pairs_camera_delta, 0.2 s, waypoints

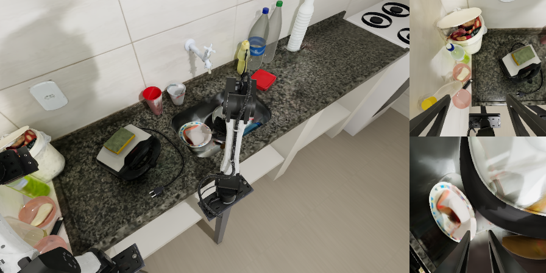R 55 -16 1105, -44 38 81, 87 41 28, 30. L -493 93 574, -26 15 95, 84 -46 30, 94. Camera 967, -1 -57 -82

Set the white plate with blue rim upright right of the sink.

R: position x=-11 y=+5 z=-14 rotation rx=-1.8 ry=-4.4 rz=+5.6 grip=+1 | L: position x=+0 y=+0 z=+0 rotation rx=+0.0 ry=-0.2 rz=+0.2 grip=-1
